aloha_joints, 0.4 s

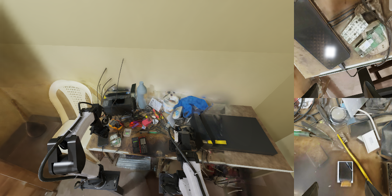R joints 1 41 21 -31 -3 -2, 222 -218 85, 63 6 -77, 8 -100 -2, 59. L joints 8 85 62 -69 0 29, 240 266 110, -1 0 -100, -35 -94 0, 58. Camera -109 -62 845, 69 5 -72, 5 -100 -2
[0.141, 1.481, 1.089, -1.199, 0.004, 0.506, 0.63, 0.011, 0.719, 0.363, -0.542, -0.056, -0.041, 0.64]

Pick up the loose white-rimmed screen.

[0.141, 1.481, 1.089, -1.199, 0.004, 0.506, 0.63, -0.032, 0.657, 0.187, -0.343, -0.081, -0.082, 0.64]
